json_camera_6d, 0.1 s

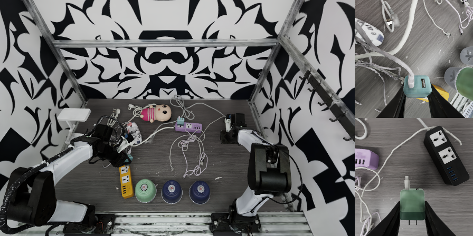R 262 110 957, -3 19 98, 100 -1 4, 41. L -246 201 855, 44 43 79, 67 43 -61, 40. Camera 883, 1 -63 -78
{"right": {"position": [0.262, 0.110, 0.957], "rotation": [-0.012, -0.982, 0.186, 0.999, -0.005, 0.036], "gripper": 0.041}, "left": {"position": [-0.246, 0.201, 0.855], "rotation": [0.599, -0.794, 0.103, 0.669, 0.425, -0.610], "gripper": 0.040}}

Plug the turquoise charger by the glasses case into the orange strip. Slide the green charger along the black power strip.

{"right": {"position": [0.249, 0.127, 0.964], "rotation": [0.010, -0.989, 0.146, 1.000, 0.011, 0.006], "gripper": 0.025}, "left": {"position": [-0.234, 0.194, 0.834], "rotation": [0.570, -0.794, -0.211, 0.525, 0.549, -0.650], "gripper": 0.025}}
